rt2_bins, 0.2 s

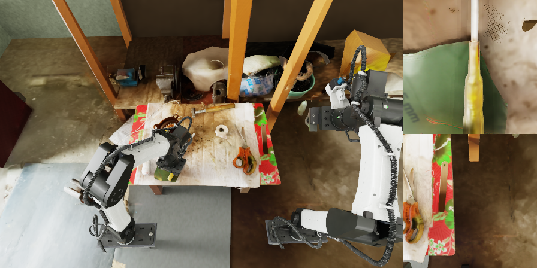R 277 -355 322, 50 0 -87, -2 -100 -1, 94. L 243 149 24, -3 2 -100, -43 -90 -1, 35. Camera -114 24 916, 51 0 -86, -2 -100 -2

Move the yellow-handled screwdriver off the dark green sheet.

0 128 128 128 128 128 128 0 128 128 127 129 128 128 163
